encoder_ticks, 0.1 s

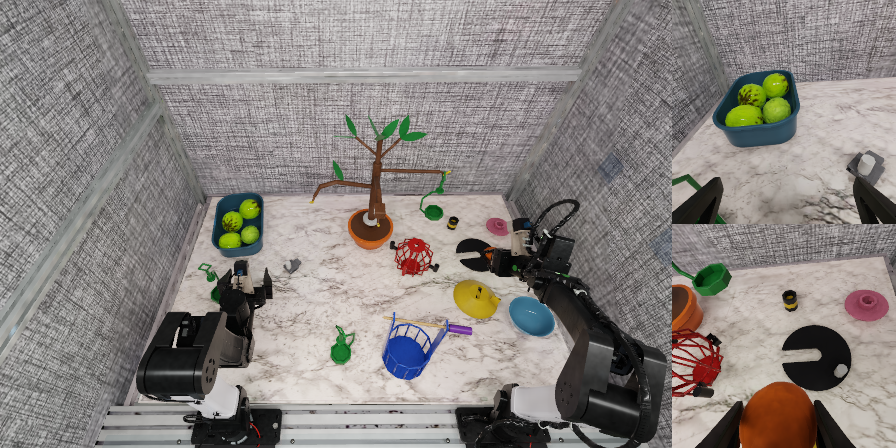R joints -19 79 47 -9 -26 -8, 382 -359 150, 78 19 -60, 11 -98 -17, 51. L joints 0 90 9 70 -6 4, 354 320 109, 98 10 -19, 8 -99 -9, 93. Camera -123 70 887, 64 0 -77, 0 -100 -1
1832,2950,2580,1944,1755,1951,51,2048,3067,2149,2842,1981,2095,93

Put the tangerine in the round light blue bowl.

1796,2909,2617,1757,1836,1966,47,2048,3067,2149,2842,1981,2095,93
